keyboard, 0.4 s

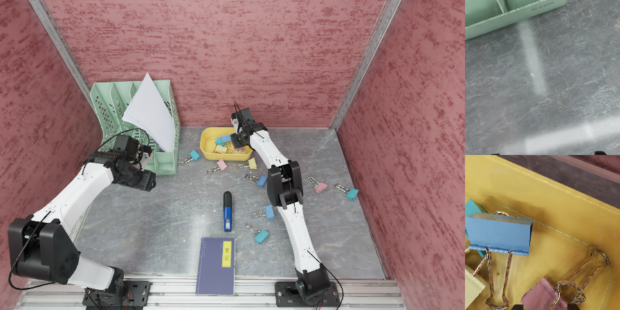R 29 820 720, -22 82 53, 92 -1 39, 30. L -313 740 447, 8 95 31, 97 -1 -24, 60. Camera 886, 0 79 61, 100 0 0

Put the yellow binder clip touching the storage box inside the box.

R> d17 r48 s38 e2 L> x1
